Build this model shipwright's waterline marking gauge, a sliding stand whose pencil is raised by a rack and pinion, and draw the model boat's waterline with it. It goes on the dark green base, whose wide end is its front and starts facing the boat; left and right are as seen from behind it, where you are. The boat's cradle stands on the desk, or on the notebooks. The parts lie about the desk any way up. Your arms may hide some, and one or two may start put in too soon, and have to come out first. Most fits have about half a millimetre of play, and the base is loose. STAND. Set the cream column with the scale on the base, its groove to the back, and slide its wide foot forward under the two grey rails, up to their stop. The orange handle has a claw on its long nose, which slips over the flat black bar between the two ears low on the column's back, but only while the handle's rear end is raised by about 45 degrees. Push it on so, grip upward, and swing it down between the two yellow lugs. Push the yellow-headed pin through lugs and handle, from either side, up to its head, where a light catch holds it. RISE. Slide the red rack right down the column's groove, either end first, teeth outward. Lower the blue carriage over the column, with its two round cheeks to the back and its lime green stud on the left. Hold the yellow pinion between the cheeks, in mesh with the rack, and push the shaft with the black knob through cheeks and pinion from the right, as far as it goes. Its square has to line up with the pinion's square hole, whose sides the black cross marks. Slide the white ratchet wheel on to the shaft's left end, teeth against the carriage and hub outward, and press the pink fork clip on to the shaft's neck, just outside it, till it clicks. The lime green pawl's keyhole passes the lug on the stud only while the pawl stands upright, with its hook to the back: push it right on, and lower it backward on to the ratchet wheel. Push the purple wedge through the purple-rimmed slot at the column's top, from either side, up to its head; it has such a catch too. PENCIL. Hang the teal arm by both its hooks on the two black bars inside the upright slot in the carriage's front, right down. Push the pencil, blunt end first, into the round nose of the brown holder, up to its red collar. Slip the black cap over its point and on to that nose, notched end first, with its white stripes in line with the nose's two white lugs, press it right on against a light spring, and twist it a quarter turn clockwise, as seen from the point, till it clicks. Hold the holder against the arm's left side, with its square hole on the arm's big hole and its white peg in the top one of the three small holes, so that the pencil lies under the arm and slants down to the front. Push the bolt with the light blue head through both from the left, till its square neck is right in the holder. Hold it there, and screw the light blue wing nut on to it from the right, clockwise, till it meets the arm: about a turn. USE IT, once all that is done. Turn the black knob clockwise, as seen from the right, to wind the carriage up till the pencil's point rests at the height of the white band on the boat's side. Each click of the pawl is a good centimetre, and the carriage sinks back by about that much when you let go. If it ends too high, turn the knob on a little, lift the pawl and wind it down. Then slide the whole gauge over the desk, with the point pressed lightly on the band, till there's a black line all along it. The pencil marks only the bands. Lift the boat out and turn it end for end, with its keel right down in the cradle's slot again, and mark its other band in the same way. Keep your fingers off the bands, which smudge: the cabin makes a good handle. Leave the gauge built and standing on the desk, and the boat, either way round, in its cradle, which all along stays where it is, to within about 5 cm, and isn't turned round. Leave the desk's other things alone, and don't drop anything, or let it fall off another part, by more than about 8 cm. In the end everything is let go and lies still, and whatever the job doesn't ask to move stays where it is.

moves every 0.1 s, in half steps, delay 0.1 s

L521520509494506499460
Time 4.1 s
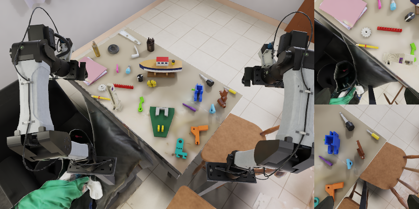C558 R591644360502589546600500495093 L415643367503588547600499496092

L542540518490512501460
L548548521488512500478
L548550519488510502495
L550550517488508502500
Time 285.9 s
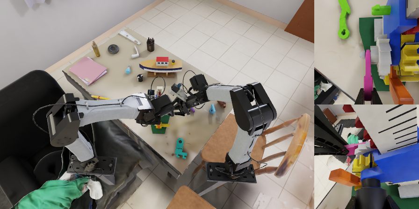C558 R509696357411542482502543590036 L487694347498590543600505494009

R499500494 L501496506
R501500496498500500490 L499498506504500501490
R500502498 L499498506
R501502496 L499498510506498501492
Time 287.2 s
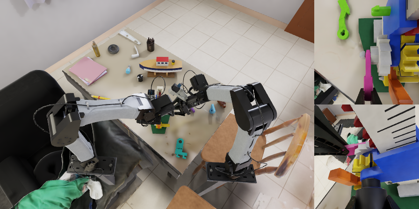C558 R509696357411543483503543590036 L488694348498590545600505495009

R494500473489494505490 L494500527538494501492
R494500471489492505490 L492500527540494502492
R494500471489492505490 L490498527542494502492
R492500469489492505490 L490496525538494501492
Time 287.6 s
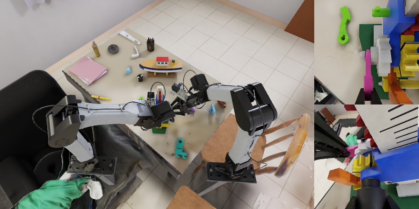C558 R509696358411543483504542591036 L488695348499583556600504497009

R492502469487492506490 L489494525532496502492
R492502467487492506490 L489490525524496503492
R492502467487492506490 L489488525520496503492
R492502467487492504490 L490488525518496502492
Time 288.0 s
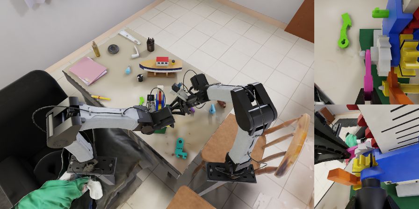C558 R509696358411543483504542591036 L488696348499579562600504497009

R492502467487492506490 L489488525518496502492
R492502467487492506490 L489488525518496502492
R492502467487492506490 L489488525518496502492
R492502467487492506490 L489488525516496502492
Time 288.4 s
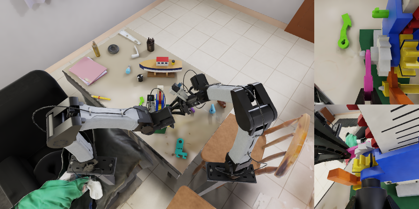C558 R509696358411543484504542591036 L488696348499578562600504497009

R492502467487492504490 L489488525516496502492
R492502467487492506490 L489488525516496504492
R492502467487492506490 L489488525516496502492
R492502467487492506490 L490488525516496502492
R492502467487492506490 L489488523516496504492
R492500467487492506490 L489488525516496502492
R492502467487492506490 L490488525516496502492
R492502467487492506490 L489488525516496502492
R495502481492496503490 L492492513507500505492
R495502493498498502490 L495496503501504506492
R495502495 L495496503
R495502493 L496496497501504506492
R495502493 L497496492499506506492
R497502494 L496498485499506506492
R497502495 L499498482499506504492
R498502498 L499498478499506504492
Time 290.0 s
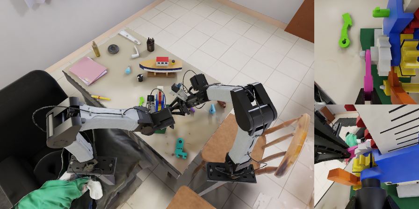C558 R509696357412544483503541591036 L488696347498578562600505497009

R498502498 L497498475
R498502498494502501490 L498498471
R500502500494502501490 L498500469
R502502502494504501490 L500500474498506502492
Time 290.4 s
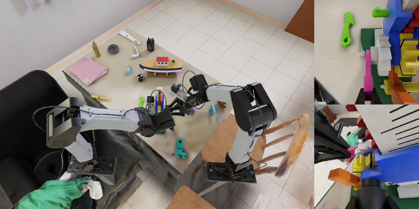C558 R508696356411543481501542591036 L487696346497578563600506497009

R503502505 L499500478498506502492
R503502506 L501500480498506502492
R503502506 L501500480498506502492
R503502508 L500500482498506502492
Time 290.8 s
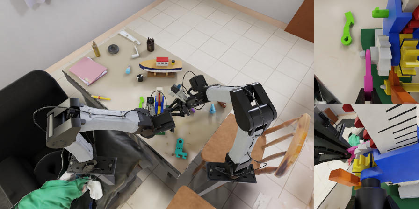C558 R508696355411541481501544590036 L487696346497577563600506498009

R503502508 L500500482498508502492
R503502508 L500500482496506501492
R503502508 L500502484496506501492
R503502510 L502502486496506499492
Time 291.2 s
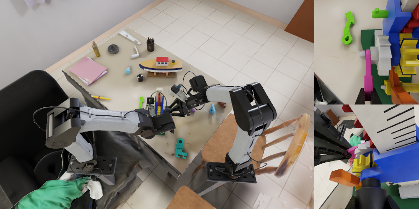C558 R508696355411540480500545589036 L487696345497577564600507497009

R504502513503504494490 L501504490496504499492
R504504513505502495490 L501504490
R504502513507502495490 L501504496
R504502513507502495490 L501504496
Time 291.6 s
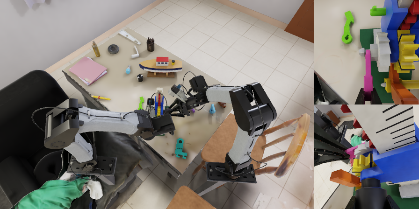C558 R508695355411540480501547588036 L487695344497577564600508495009

R502502512506502497490 L503504496
R502502512506502497490 L502504498
R502502512506502497490
R502502512506502497490
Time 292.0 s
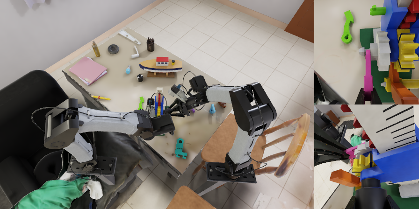C558 R508696355411540480501546589036 L487696343497577563600508495009

R503502510505502497490
R503502510
R501502508
R501502506
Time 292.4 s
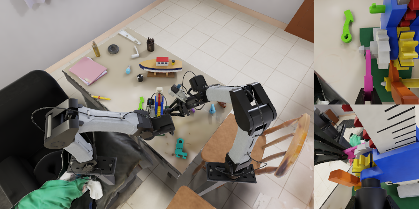C558 R508696355411541480501545589036 L487696343497578563600508495009

R501502506
R501502506 L497498494
R499502504 L495496489498496502492
L494492483496496501492
L494484483496494499492
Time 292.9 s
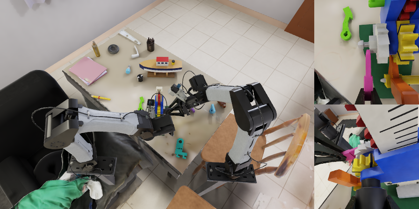C558 R508695356411542481502544590036 L487697340498580560599508492009

R503504496 L492466499502490498492
R503504496 L494450511508490497492
R503504496 L494442515511490495492
R503504496 L494440517510490497492
